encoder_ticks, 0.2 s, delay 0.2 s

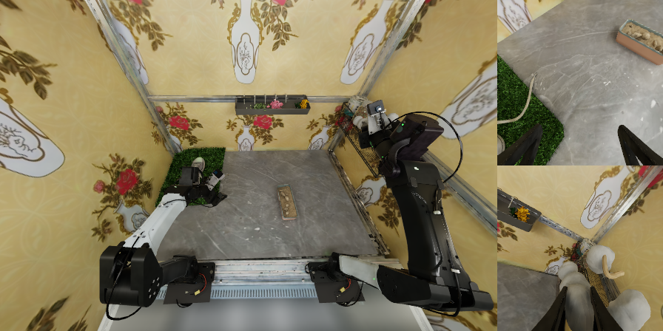R joints -10 74 93 -25 3 -33, 393 -374 485, 97 -21 -10, -12 -83 55, 27. L joints -5 76 53 -34 30 35, 321 198 155, 45 -53 -72, -75 -66 2, 92. Camera -51 52 789, 64 0 -77, -1 -100 -1
1932,2890,3105,1766,2085,1673,27,1989,2911,2656,1664,2394,2451,92

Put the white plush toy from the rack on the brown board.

2004,2813,2994,1584,1905,1792,22,1989,2911,2656,1664,2394,2451,92
